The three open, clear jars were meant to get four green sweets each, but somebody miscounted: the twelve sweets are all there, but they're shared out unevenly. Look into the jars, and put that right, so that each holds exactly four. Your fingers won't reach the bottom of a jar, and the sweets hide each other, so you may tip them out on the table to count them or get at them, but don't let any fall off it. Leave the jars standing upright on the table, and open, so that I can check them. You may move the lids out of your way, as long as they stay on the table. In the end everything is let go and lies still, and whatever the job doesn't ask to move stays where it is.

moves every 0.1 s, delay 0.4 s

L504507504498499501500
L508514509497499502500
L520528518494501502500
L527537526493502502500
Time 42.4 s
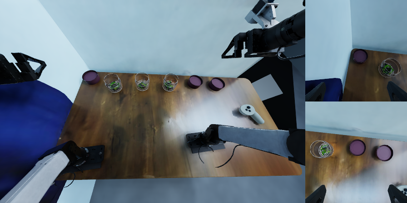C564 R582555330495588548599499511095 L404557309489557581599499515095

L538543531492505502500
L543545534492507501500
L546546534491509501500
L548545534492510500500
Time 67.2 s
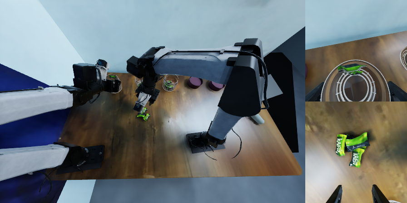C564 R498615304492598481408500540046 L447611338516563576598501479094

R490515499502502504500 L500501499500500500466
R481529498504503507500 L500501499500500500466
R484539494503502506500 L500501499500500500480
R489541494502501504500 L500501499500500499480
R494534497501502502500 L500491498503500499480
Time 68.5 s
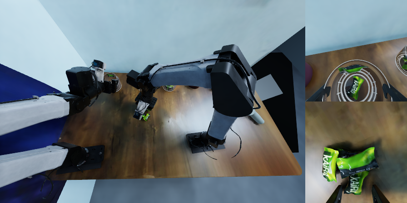C564 R495628300490598482408498540046 L447604337519544588598501479080

R500516497499501500486
R503511496499501499486 L502491504500500499490
R505507495498501498486 L502492506496500500490
R510491491496503495490 L502496508487500503490
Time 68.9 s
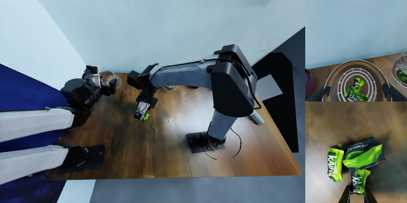C564 R497629300492598481408500540022 L446604334520529594598500479080

R514475489495506493490 L503497511481500504490
R505468494497523496490 L502501510477500505490
R492464502500540502490 L501511505473500506490
R491461508502555503490 L500522499474500505490
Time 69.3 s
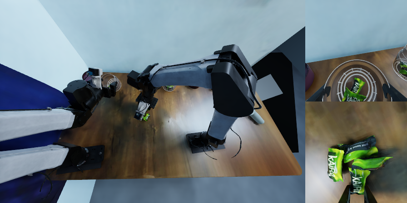C564 R497629299493598481408501540022 L446605334520534592598500479080

R492458512502563503490 L500527496478500504490
R494461524502567503490 L500525498487500503490
R496464536502568502490 L501515502495500501490
R496465545502569502490 L502504505
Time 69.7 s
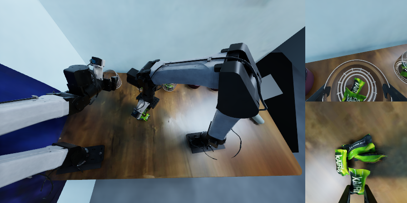C564 R498621299492598481423506563022 L447603339518552584598501479080

R497464551503570502490 L502501505502500499490
R500465549503569502490 L501504503
R502467547503568501490 L500506500499500500490
R501478551502561501490 L500507498498500500515
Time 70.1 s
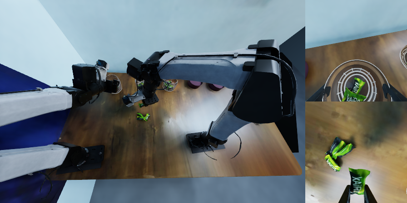C564 R496612306484598491473504596022 L447611338516562577598501479080

R499488557502555501490 L500507498498500500515
R498500559501544501490 L500505497497500500513
R498505558501535501490 L500501497
R496503547502522502490 L498490489
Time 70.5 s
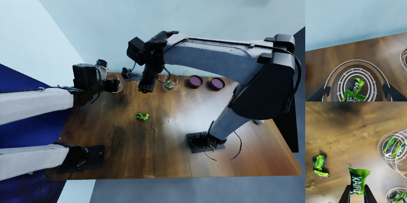C564 R494600320481598506535501594021 L447611339516561577598501479082

R493500537504512503490 L496480482
R495497522504506503490 L494462470495500500500
R497496514503504502490 L492453461490500502500
R500496511503503502490 L493459463486500502500
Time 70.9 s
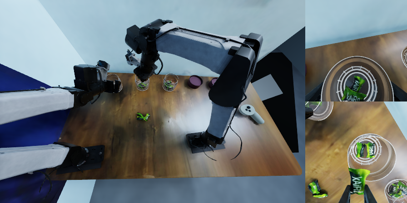C564 R492602337485598512566501575021 L447613338516564576598501479094

R500497510503503502490 L494467469486500502500
R500497510503503502490 L495490476487500502500
R500497510503503502490 L497503481489501502500
R500497509503503502490 L499503487493501501500
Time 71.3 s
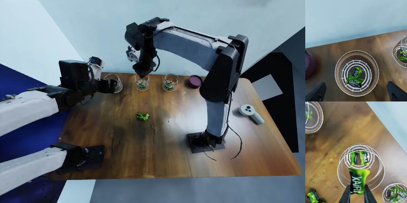C564 R491602340484598513568501573021 L445597330516564575598501479094

R498498508502502502490 L500497494
R498498505 L501493498
R498498502 L502491500
R498499501 L502490501
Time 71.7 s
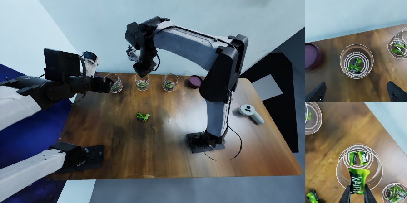C564 R492602341485598514569501572021 L444596325514573567598501479094

R499499501 L501490502
L501494501
L500498501
hold
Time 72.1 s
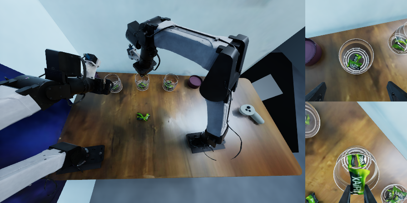C564 R492602343484597515570500572021 L444596324514574566598501479094

hold
hold
hold
R504510494496500496490 L509506492496499501496
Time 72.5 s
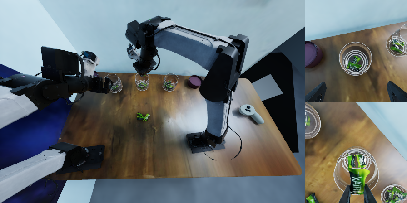C564 R491601343483597516570501572021 L444594324515573567598500478094

R509520489492500492490 L519511484492500503500
R502529497495500495490 L538518471486501505486
R493533505500500499490 L550523462482502507489
R493530505501500501490 L556529456479501508483
R495529503500500500490 L554533452478499510489
R499524499 L552533451477497511483
R502520497498500498490 L552532451477497511489
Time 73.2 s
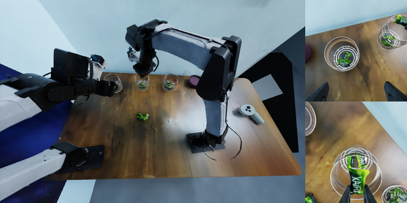C564 R491607343486598513570500572021 L458597317519579559595500470080

R504515494497500497490 L550530452478497511484
R504511495498500497490 L548529451478498512489
R504510495498500498514 L539524462483500510490
R504510495498500498507 L531519474489502508495
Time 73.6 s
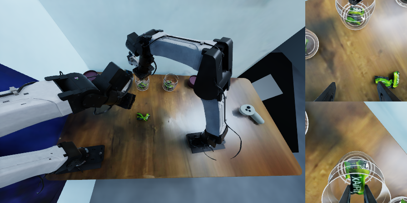C564 R490613344486598513570500572021 L481605302517591537592499461059

R507503491496500496505 L511513485494500506500
R511494488495500494500 L500509491496499505500
R514480485494500494500 L493508494497498505500
R514467485495500494500 L493508495497498505500
